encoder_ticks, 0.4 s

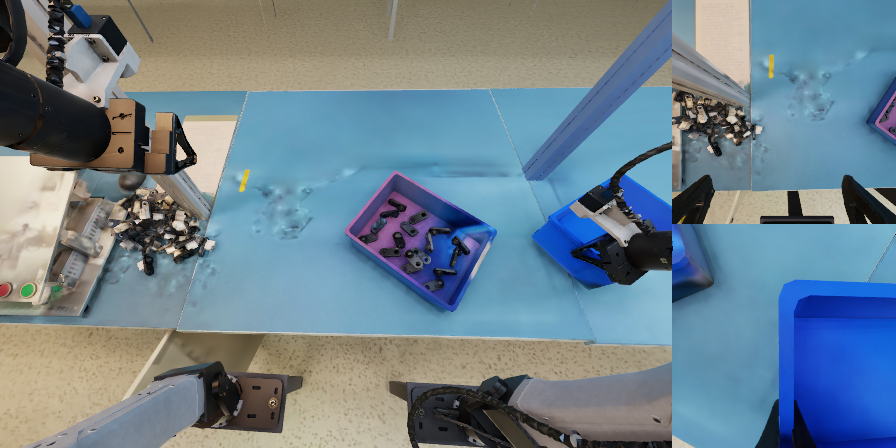R joints -50 102 72 -55 -23 -82, 268 -426 88, 35 19 -92, 55 -84 4, 7. L joints 12 76 98 -83 6 11, 276 251 320, 48 0 -88, -1 -100 -1, 93. Camera 55 3 566, 48 5 -88, 5 -100 -3
1482,3210,2867,1425,1792,1114,7,2185,2917,3162,1101,2113,2173,93

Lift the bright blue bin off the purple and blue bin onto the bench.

1482,3209,2840,1470,1777,1102,0,2185,2917,3162,1101,2113,2173,93
